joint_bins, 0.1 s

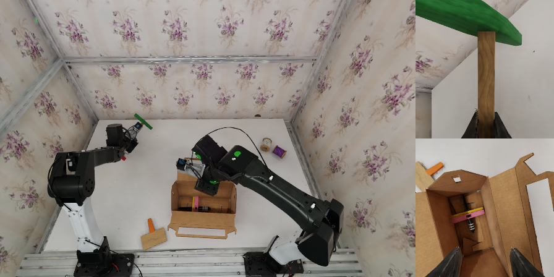R joints 49 82 84 -65 -2 -26, 214 -46 236, 26 35 -90, 94 -28 17, 57. L joints 1 116 68 14 1 42, 546 312 89, 84 1 -54, -35 -75 -56, 15. Camera -141 -57 885, 65 -1 -76, -1 -100 1

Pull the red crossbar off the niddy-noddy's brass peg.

128 126 123 148 134 141 158 124 126 136 115 130 105 0
